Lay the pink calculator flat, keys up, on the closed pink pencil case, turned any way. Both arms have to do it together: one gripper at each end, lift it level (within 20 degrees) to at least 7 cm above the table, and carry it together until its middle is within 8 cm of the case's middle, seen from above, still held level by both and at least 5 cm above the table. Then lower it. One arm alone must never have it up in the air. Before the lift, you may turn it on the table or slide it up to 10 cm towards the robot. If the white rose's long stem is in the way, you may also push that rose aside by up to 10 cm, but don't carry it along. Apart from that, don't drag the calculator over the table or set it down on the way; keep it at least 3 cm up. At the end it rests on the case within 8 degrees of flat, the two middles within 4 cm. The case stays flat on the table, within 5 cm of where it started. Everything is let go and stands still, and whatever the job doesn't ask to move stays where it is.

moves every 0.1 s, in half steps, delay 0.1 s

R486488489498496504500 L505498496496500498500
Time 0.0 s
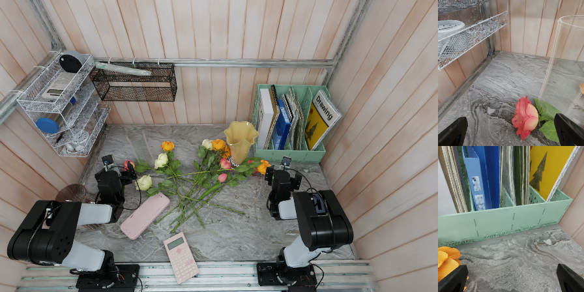C551 R575698379539529587592488463093 L396692377465525590593501536092

R471476477495490507500 L511496491492500496500
R451462460492484512500 L516490485486498493500
R440462449489480514500 L522484482485496491500
R436478441480478516500 L519484482481494490500
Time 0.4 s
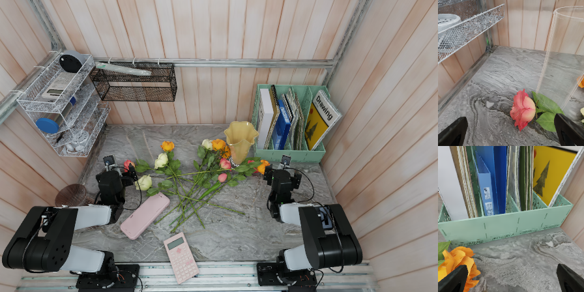C551 R570689375532528591595493469093 L399692374467531589594502534092

R436502434471478516500 L519492479478492489500
R436512431467478514500 L518500475476492489500
R436508431470480514500 L518504472476492489500
R436500431472480513500 L519504469476490489500
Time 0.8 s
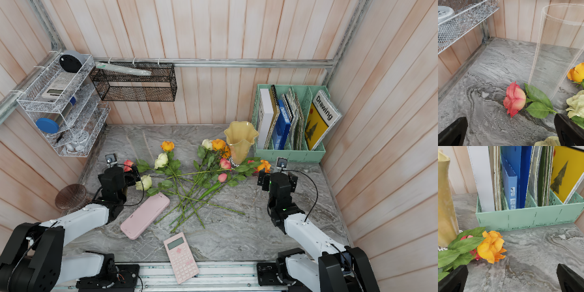C551 R559686366518538591598497482093 L403691371469542585594501534092

R437496430472482513500 L520502468476490489500
R440496430473484512500 L522500467478490489500
R445500426473486512500 L521500465478490489500
R451502424474488509500 L521500462477490491500
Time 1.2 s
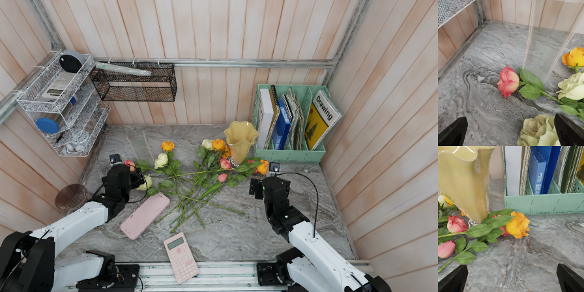C551 R546684356502547588600503496093 L409692367471553579594500535092

R455500423475490507500 L521498462477488491500
R458498423477492506500 L524498460480488491500
R461498424477494503500 L523500458480488491500
R465500425478496502500 L521500457480488491500
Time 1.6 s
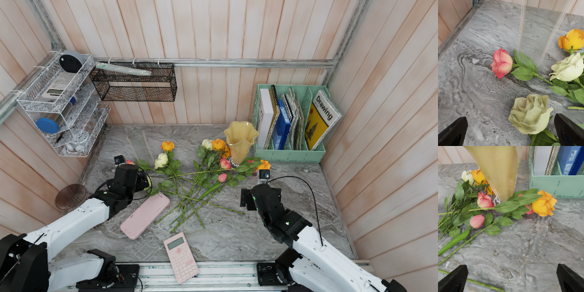C551 R535685345489557581599507508093 L415694361473564572594500535092

R467500429480498501500 L521498457480488491500
R470502429482500500500 L524498457480488491500
R473502432484500500500 L526500456478488492500
R472506435483502498500 L526504453478488492500
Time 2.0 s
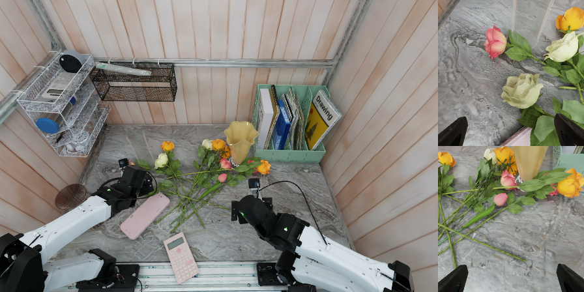C551 R524685332480565573598511518093 L420695356476573564593499537092

R474506436485502497500 L528508452476488493500
R471504439486502499500 L526510450475488492500
R471504439487502497500 L529510450475488492500
R469506440489502496500 L532510448474488490500
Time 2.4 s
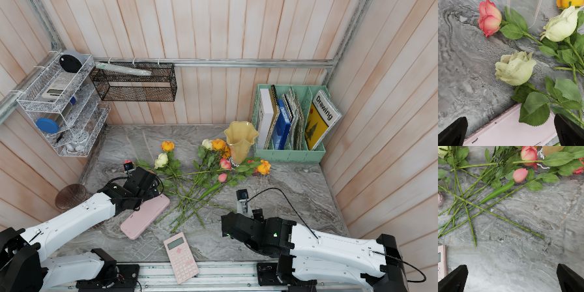C551 R516689321476573564597511524093 L426697349477580555592500539092

R467504441490502498500 L535512445474490490500
R467506444492500496500 L537512444474490490500
R466508445492500496500 L536512442473490489500
R463510445491498495500 L538510443473490489500
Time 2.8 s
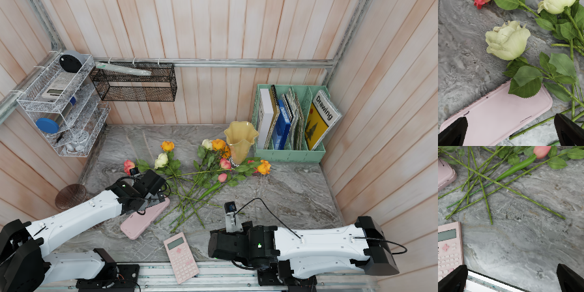C551 R507692310474578557595511529093 L433699342481587545592500540092

R459512443489496493500 L539510440473490489500
R456516443489496493500 L540512439471490490500
R455518441488494492500 L542512437471490490500
R452522441488492492500 L543512436470490491500
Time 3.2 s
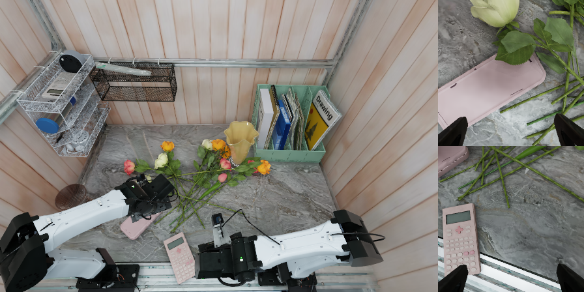C551 R499696300475582552594508533093 L441702334486593533591499541092

R447524442488492492500 L544512433470490491500
R445524442490490490500 L544512433470490491500
R441528447491490489500 L544514430468488490500
R445526455492490491500 L542512432470488491500
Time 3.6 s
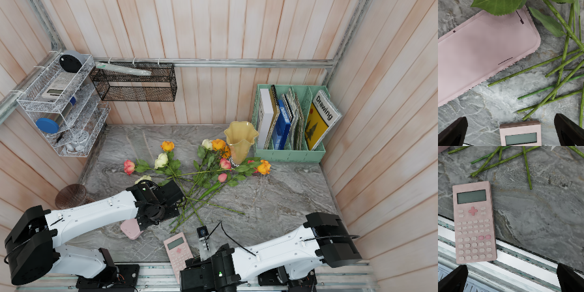C551 R490702291476586545592505539093 L450705325492597521591499542092

R451524465495492491500 L537510438471490493500
R462518472495492491500 L531506446475490495500
R474508480496492493500 L520502461482490497500
R479506486499492493500 L513500466483492498500
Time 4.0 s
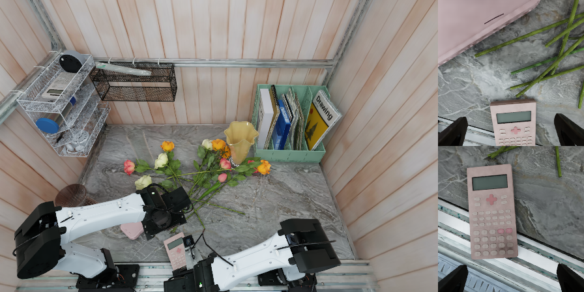C551 R482706286477588541591504541093 L456707317496599510590499544092

R482506491501492492500 L512500470484494500500
R482508494502494490500 L511502473486494501500
R486506496502494490500 L511500476488496502500
R490504498501494492500 L508500478490496500500
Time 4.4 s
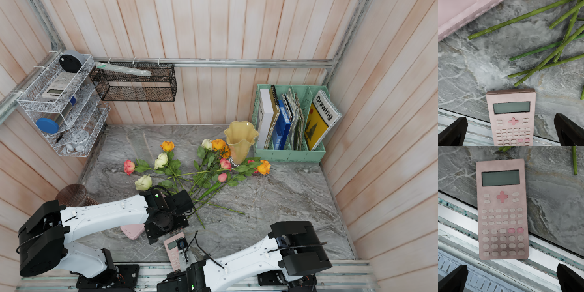C551 R479708285478589540590503544093 L458709314498600504589500545092

R492502499502494493500 L508498481490496500500
R490504500502496493500 L508498481490496500500
R490504500504496492500 L506500482490496500500
R496502501502496493500 L504498486493496501500
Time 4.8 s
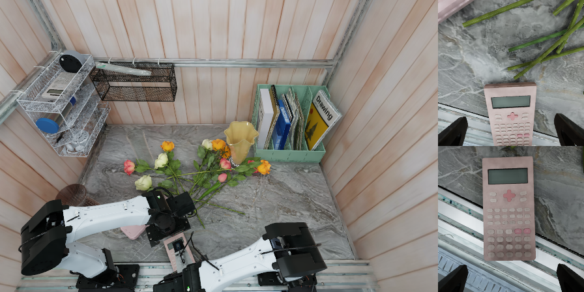C551 R476709284478589539589502545093 L460709312499600501589500546092

R501498502502498493500 L501496492494496502500
R504496502502498493500 L499496493495496504500
R505496503503498495500 L498496494497498505500
R505496503503498495500 L496494495
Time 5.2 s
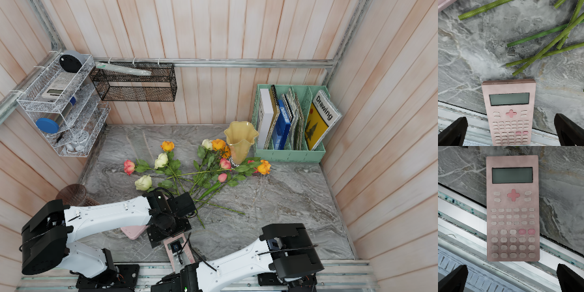C551 R475709284478590539589502546093 L460709311500600500589500546092

R508498504504498492500 L496494495
R508498504503500495500 L493494495
R507500505 L492498494
R507502505 L493500495
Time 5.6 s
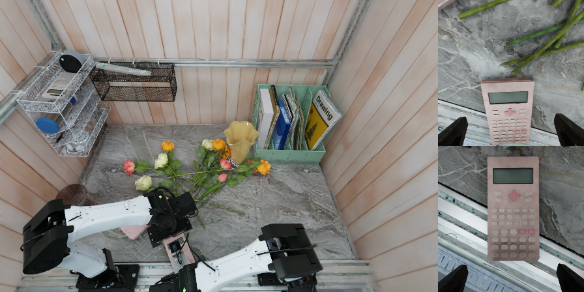C551 R476709284479590539588500547093 L460709311499600499588501547092

R505500503 L495500497
R503500503
hold
hold
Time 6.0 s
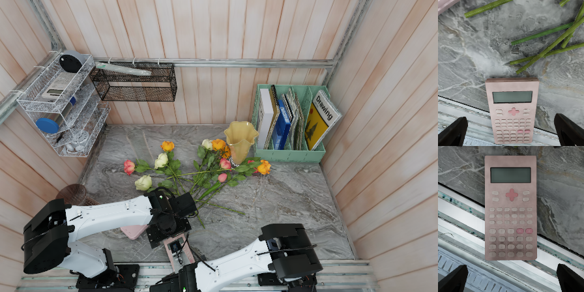C551 R476709284480590539588499547093 L460709310498600498588503547092

hold
R500510503 L504510499
R498520504 L507522499
R495534504 L509536498
R497546503 L506548498
R497548503 L502554496
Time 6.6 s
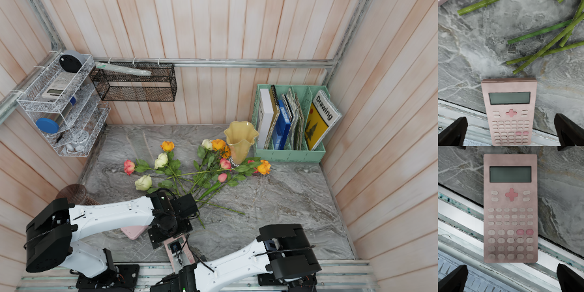C551 R476712284481590540588498547093 L461712310498600498588503547092

R494542502 L502550499
R491534502 L503542500
R491528502 L503534500
R494526502 L500530500
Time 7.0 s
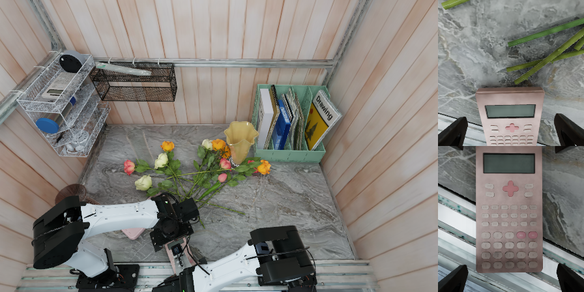C551 R476718284481590540588498547093 L461717310498600498588503547092

R497524503 L499530498
R497524503 L496530498
R497524503 L496530498
R497520503 L496524498
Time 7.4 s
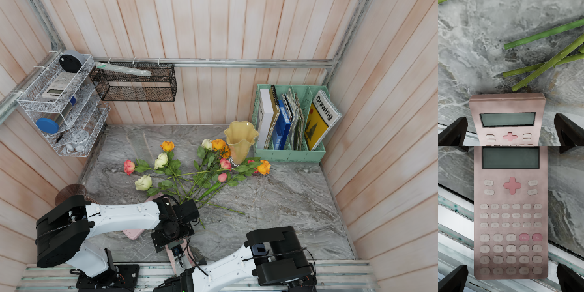C551 R476720284480590540588499547093 L462720310498600498588502547092

R500516503 L496520498
R500512503 L495516497
R501510504 L492516496
R501508504 L491514495
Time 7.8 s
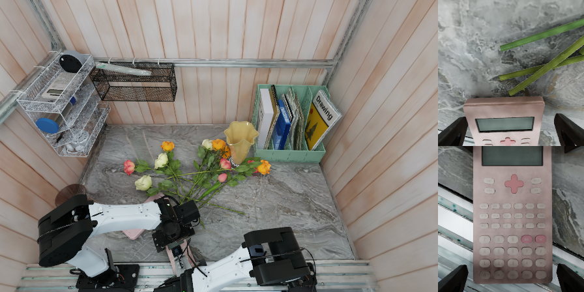C551 R475721284480590540588499547093 L462721310499600499588501547092

R503508503 L491514495
R503508503500502500493 L492512496498500501493
R503508503502502499493 L497506500500502500493
R501506504500502500486 L500502500500500500486
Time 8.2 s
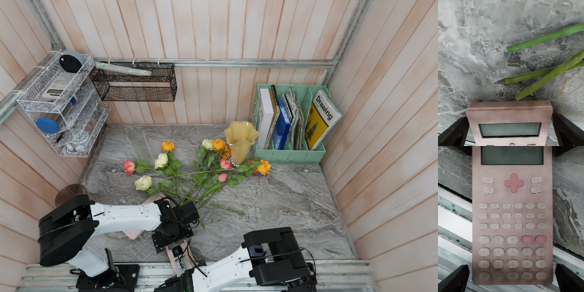C551 R476722284480590540588499547087 L461723310498600498588502547086

R500502503500502500486 L500500500500500500486
R501500502500500500486 L500500500500502500486
R501500502500500500486 L500500500500502500486
R501500502500500500493 L500500500500500500493
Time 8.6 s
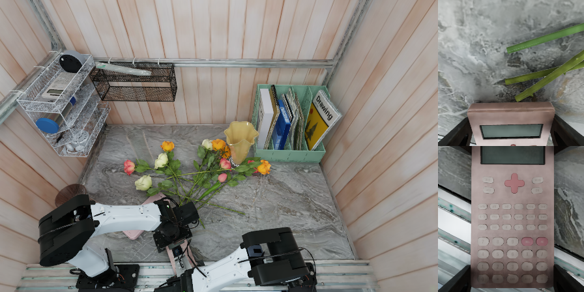C551 R476723284480590540588499547080 L461723310498600498588502547079

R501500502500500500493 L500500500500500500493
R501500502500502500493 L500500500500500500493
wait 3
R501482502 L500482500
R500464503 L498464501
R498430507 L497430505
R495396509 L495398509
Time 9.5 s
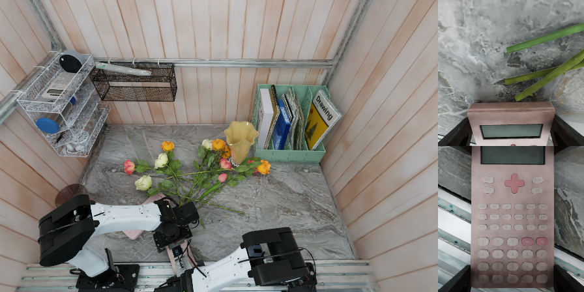C551 R476721284480589540589499546080 L461721310498600499589502546079

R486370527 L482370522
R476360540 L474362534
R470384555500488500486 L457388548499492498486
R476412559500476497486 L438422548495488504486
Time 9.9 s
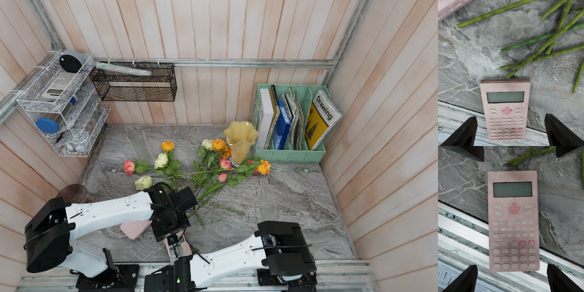C551 R471703291480589541590501543068 L461702317502600501587498549068

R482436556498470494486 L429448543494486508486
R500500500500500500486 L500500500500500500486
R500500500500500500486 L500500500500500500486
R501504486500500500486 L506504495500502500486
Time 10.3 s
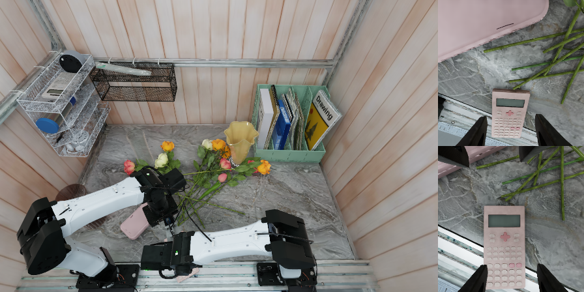C551 R471701299482589542589496545046 L456699320499600499586501551045

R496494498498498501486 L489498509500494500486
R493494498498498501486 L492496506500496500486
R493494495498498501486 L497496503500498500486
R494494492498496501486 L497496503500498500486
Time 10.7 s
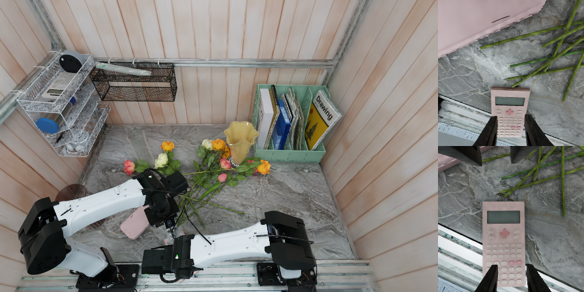C551 R471701300483589543590496544025 L455700321499600499585501553024

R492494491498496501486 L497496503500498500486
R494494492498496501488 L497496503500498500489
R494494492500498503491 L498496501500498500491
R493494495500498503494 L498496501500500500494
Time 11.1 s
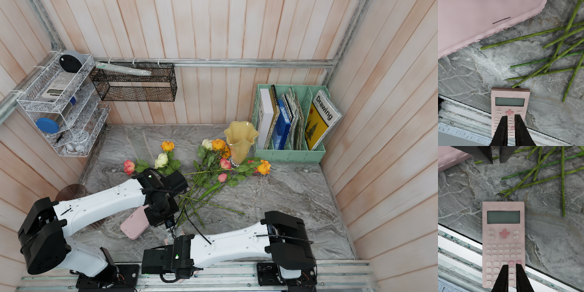C551 R471701300483589543589496545003 L455700321499600499584501554002

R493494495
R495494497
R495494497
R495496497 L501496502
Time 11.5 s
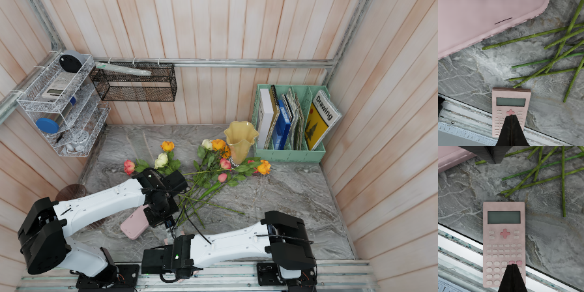C551 R471701300482589543589496545000 L454700321499600498584502554000

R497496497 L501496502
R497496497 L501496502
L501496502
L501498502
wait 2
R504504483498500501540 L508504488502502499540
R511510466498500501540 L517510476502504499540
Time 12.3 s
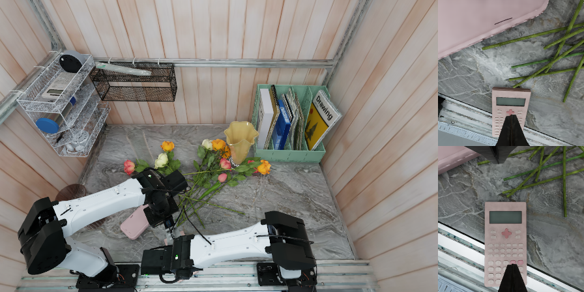C551 R471700299482589542589497545017 L454699321499600498584502554016

R518522449497502500540 L522522464502506499540
R525530448497504500540 L524532460500508500540
R531534459497508500540 L518538462501504502540
R529534469499510498525 L516534469500502500525
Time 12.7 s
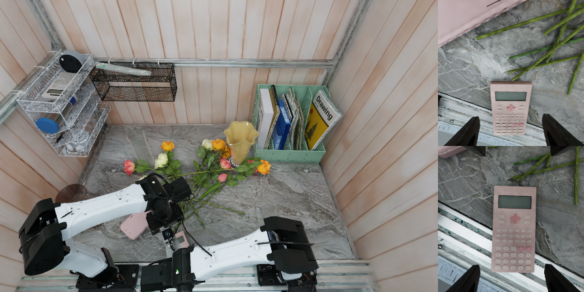C551 R472703290480589541588498548083 L458702316499600499587502549082

R523524481498510501510 L511528478500500500510
R518524488500508500500 L506530485500500500500
R519528495499508498500 L505532488501502502500
R517530499499506498500 L503534487
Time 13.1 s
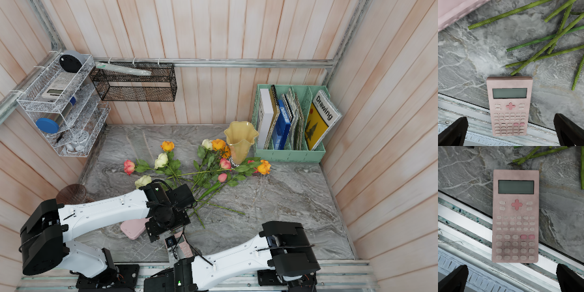C551 R473705286480589540589500546092 L460704314500600499588500547091

R517532499500506497500 L503532487500502503500
R517532496 L501534489500502503500
R516532495 L500536490
R517534496 L498536488498504504500
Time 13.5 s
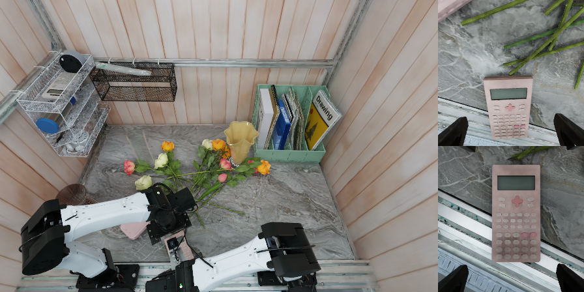C551 R473707285478589540589501546092 L461706312501600500589499546091

R518532500501504494500 L498530491
R518530503501504494500 L496524493
R517526504501504494500 L496520493
R517524504502504493500 L495520491
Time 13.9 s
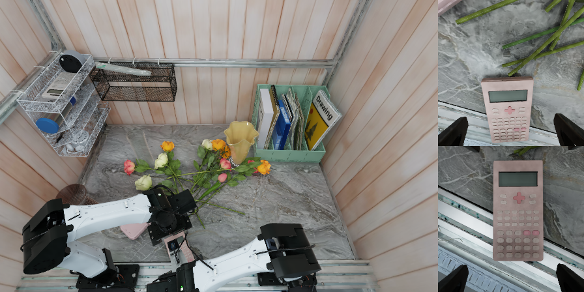C551 R473708284478589539589502545092 L461708313501600500589499545091

R517524504501504492500 L495520491
R518524506501504492500 L495520491
R517520504502502493500 L494516492
R514514504 L496510495
